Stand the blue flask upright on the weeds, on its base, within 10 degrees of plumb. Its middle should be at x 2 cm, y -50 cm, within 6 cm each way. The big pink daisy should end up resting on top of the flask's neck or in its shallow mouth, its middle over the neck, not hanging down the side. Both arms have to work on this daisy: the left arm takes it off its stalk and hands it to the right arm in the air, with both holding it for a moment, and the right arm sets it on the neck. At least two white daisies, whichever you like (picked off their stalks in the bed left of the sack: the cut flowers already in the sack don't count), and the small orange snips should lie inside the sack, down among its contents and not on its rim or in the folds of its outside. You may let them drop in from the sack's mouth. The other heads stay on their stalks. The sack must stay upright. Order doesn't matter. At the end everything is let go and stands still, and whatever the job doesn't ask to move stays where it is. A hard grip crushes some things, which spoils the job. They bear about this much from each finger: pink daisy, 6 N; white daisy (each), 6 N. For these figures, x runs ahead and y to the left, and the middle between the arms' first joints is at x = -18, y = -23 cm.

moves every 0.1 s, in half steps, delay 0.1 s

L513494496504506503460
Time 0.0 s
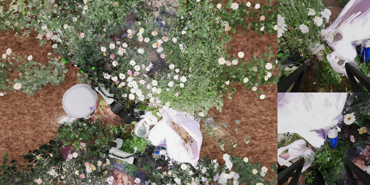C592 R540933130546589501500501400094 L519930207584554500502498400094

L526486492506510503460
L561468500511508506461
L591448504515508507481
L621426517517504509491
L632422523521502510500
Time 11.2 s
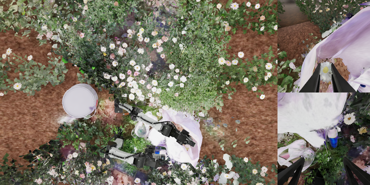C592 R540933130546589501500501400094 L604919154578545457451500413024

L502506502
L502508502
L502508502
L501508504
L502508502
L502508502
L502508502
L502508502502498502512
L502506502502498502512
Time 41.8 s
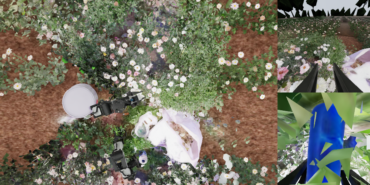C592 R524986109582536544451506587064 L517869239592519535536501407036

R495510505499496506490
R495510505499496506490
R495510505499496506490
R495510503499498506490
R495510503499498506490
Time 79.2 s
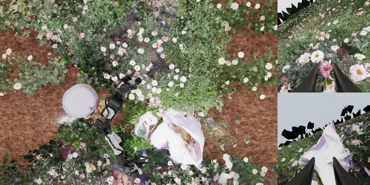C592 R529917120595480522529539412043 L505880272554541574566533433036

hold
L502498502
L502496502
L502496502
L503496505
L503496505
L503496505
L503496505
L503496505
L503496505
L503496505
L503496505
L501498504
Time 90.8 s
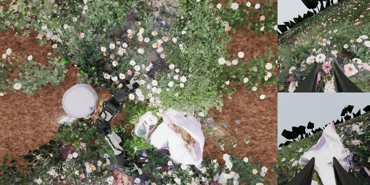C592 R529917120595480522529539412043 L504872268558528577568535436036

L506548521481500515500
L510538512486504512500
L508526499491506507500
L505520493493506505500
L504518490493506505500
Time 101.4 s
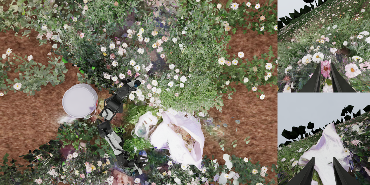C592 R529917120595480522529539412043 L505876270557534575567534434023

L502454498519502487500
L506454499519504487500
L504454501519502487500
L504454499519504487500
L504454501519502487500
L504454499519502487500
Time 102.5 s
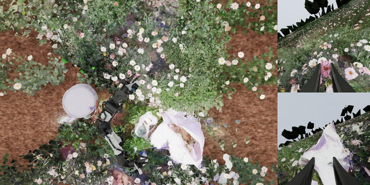C592 R529917120595480522529539412043 L505867268560518578570535438023

L507532507488500508500
L505532505488500508500
L502528502490500508500
L501530506488498508500
L499526504491498507500
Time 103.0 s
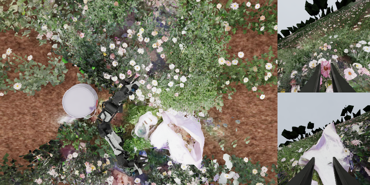C592 R529917120595480522529539412043 L505867268561518577569535437023

L499520504493498505500
L499514504495498503500
L498506502
hold
hold
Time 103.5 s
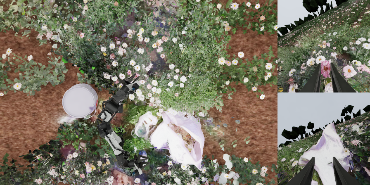C592 R529917120595480522529539412043 L505870268561523576568535436023

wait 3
L511498484495510493500
L522500465490520488500
L542494424479540472500
L560490389470558460500
L573488358462570451500
L570478342459574444500
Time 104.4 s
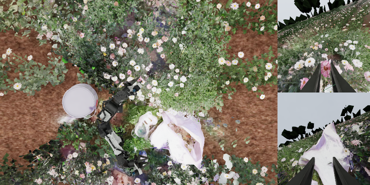C592 R529917120595480522529539412043 L514873257578525557554518418023

L561478334454574451500
L554482343448570462500
L546490340440572483500
L546504340437572503500
L543504337437576513500
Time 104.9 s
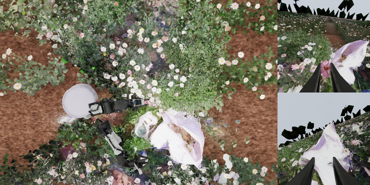C592 R529917120595480522529539412043 L523875223598521502505486401023

L542504331435580521500
L536510330438578528500
L527510324440580532500
L518522327446574541500
L515534330453570551500
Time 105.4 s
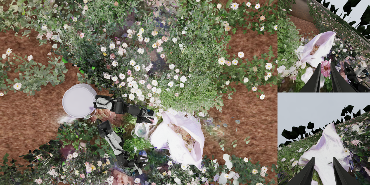C592 R529917120595480522529539412043 L532881192579531448467450420023

L509548333461566560500
L504560338470562568500
L495566345477560575500
L481562351480558578500
L476560356484558580500
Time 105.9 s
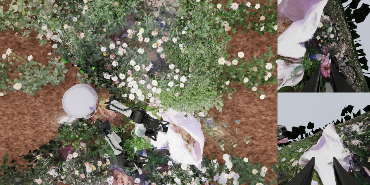C592 R529917120595480522529539412043 L538897160535546418470423444023

L474564359486556581500
L480556371489546565500
L484550383489534549500
L483528398489518529500
L489512403488508510500
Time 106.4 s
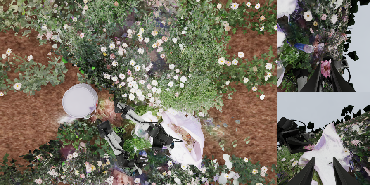C592 R529917120595480522529539412044 L540913134493549413491413452023

L483508420489506504500
L482520438495506505500
L492518464
L501506480
L506498487
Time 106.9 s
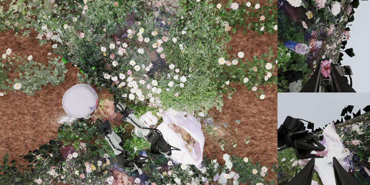C592 R529917120595480522529539412044 L535917122486546412494411454023

L506498489
L504498490
L504498490
L503500492
L501502494
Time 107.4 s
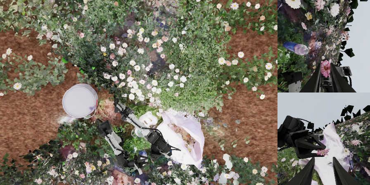C592 R529917120595480522529539412044 L536917122486545412493411455023

L501502494
L501504496
L502504498
L502504498
L502504498
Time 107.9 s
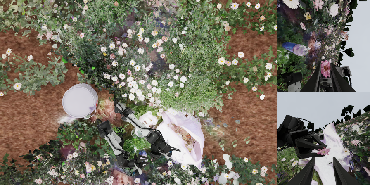C592 R529917120595480522529539412044 L536917121486545412493411456023

hold
hold
hold
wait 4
R511502496500504502495
R521506494502506502495
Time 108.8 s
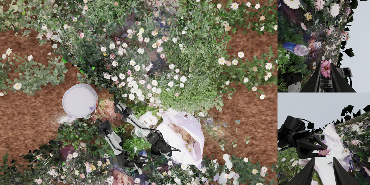C592 R529917120595480522528539412043 L536917121486545412493411455023

R532504493502508502493
R538496492498510500495
R533486500496506497500
R526482504494502497500
R514484502494502497500
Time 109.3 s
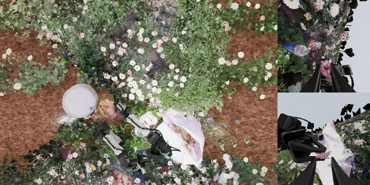C592 R535918121596480522528541413035 L536917121487545412493411455023

R508488499
R504490499 L494500501
R504490499 L494500501
R504490499 L494500501
R504490499 L494500501
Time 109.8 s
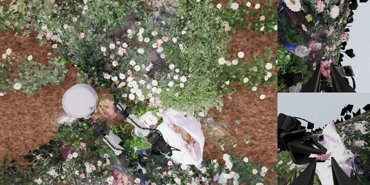C592 R535918122596480522528540413035 L537917121488546412493411455023

R504490499 L494500501
R502494498 L496500501
hold
hold
hold
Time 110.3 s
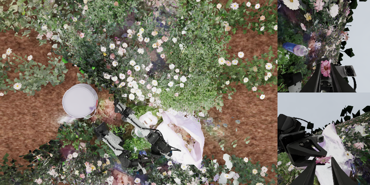C592 R536916121596480521528538412035 L536917121487545412493411456023

hold
R500500502500500500495
R500500502500500500495
hold
hold
hold
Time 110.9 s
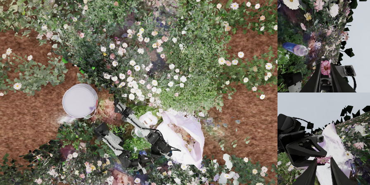C592 R536916121596480521528539412031 L536917121486545412493411456023

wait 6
R500500500
R500500500500500500493
R500500500500500500493
hold
hold
hold
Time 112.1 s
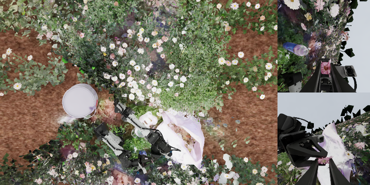C592 R536916122595480522528539412025 L536917121487545412493411455023

hold
hold
hold
hold
hold
hold
hold
R500500500502500500504
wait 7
R500502502500500502495
R500502502500500502495
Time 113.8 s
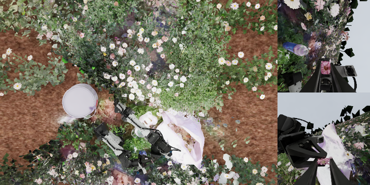C592 R536916121596480521528539412027 L536917121486545412493411455023

hold
R501504496
R501504496
R500504498
hold
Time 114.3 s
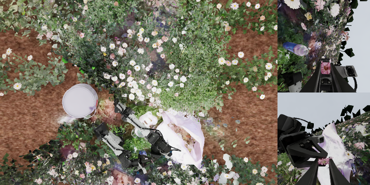C592 R536916122596480522528539412024 L536917121486545412493411455023

hold
hold
hold
hold
hold
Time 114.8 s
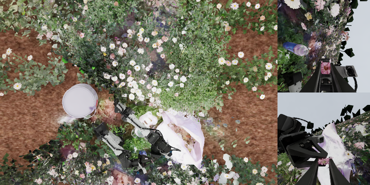C592 R536916122596481522528539412024 L536917121486545412493411455023

R500502498500500500504
hold
hold
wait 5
R500498502498500498495
R500498502498500498495
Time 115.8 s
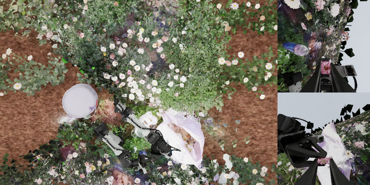C592 R536917122596481522528540413027 L536917121486545412493411455023

hold
hold
hold
hold
hold
hold
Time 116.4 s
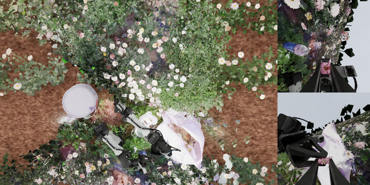C592 R536917122596481522528539412024 L536917121486545412493411455023

hold
hold
hold
hold
L500498500500500500522
